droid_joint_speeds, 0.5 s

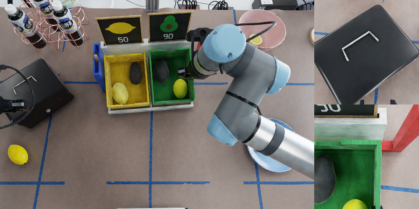R joints 40 -52 94 -86 104 57, 559 -149 137, 24 4 -97, 8 -100 -2, 8. L joints -43 -90 -125 -100 -106 -65, 426 408 178, 25 2 -97, 9 -100 0, 41. Camera 229 -12 786, 33 -2 -95, -1 -100 2

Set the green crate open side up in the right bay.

[-0.01, -0.01, -0.03, 0.05, -0.02, 0.00, 1.00, 0.00, 0.00, 0.00, 0.00, 0.00, 0.00, 0.55]
